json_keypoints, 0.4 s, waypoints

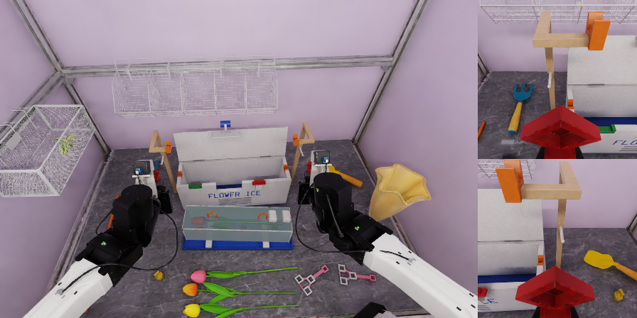R 354 -207 262, 94 -4 -34, -3 -100 3, 15. L 344 215 270, 95 2 -32, 2 -100 -1, 15. Camera -62 11 809, 67 -3 -74, -5 -100 -1
{"right": {"points": [240.8, -202.5, 303.1, 354.1, -189.4, 261.8, 353.1, -224.4, 262.7]}, "left": {"points": [230.0, 213.0, 308.1, 343.9, 198.1, 269.3, 343.3, 232.9, 269.7]}}

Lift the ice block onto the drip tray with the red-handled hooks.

{"right": {"points": [296.1, -223.8, 219.0, 410.1, -211.8, 182.0, 410.4, -231.8, 182.0]}, "left": {"points": [287.7, 229.8, 218.7, 401.8, 221.6, 181.3, 401.5, 241.6, 181.2]}}
